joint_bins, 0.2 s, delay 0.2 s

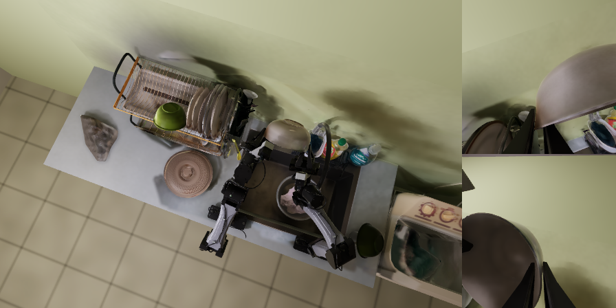R joints 47 87 70 68 15 -43, 315 39 559, 62 27 74, 8 -96 28, 14. L joints -4 60 87 -18 5 18, 322 194 560, 98 -16 14, -11 -94 -32, 14. Camera -6 209 1535, 21 7 -97, 33 -94 0

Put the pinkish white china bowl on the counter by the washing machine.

128 127 128 127 129 129 0 127 128 128 127 126 129 89
